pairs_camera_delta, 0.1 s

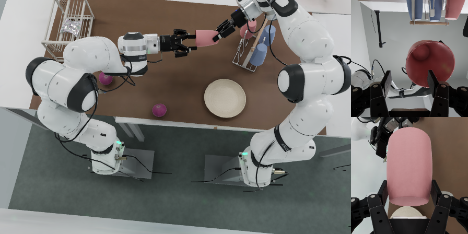R 180 -376 1106, -78 51 35, 1 -55 84, 65. L 90 -346 1084, 100 -4 2, -4 -95 31, 61. Camera 1193, 1 -31 -95

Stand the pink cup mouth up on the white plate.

R: position x=-10 y=-3 z=-11 rotation rx=+0.7 ry=-2.0 rz=+1.8 grip=-40 | L: position x=+0 y=+0 z=+0 grip=+1
